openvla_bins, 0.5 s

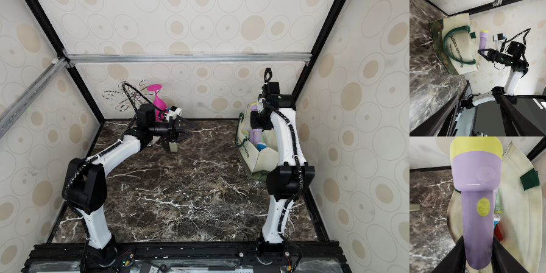R 232 -47 843, -5 24 97, 100 7 3, 34. L -59 -26 790, 99 4 14, 14 -52 -85, 70. Camera 878, 1 -64 -77

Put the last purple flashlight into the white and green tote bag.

135 126 132 128 133 125 53 126 128 127 128 128 128 189
